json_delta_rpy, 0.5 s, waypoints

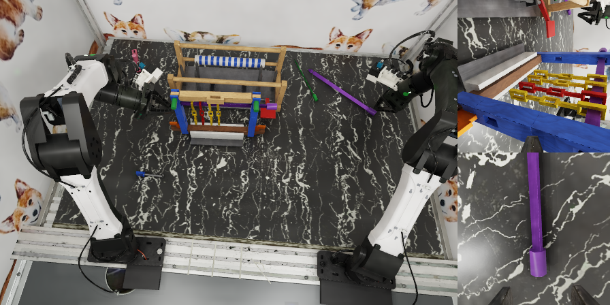R 500 -421 64, 18 20 -96, 78 -63 1, 45. L 373 226 143, 7 -88 -47, -9 -48 88, 0. Camera -33 35 801, 40 3 -92, 8 -100 1

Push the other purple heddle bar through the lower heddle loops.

{"right": {"position": {"x": -5.9, "y": -5.2, "z": -0.2}, "rotation": {"roll": -0.4, "pitch": 1.0, "yaw": 0.0}, "grip": 0.51}, "left": {"position": {"x": 0.0, "y": 0.2, "z": -0.2}, "rotation": {"roll": 0.0, "pitch": 0.1, "yaw": 0.0}}}
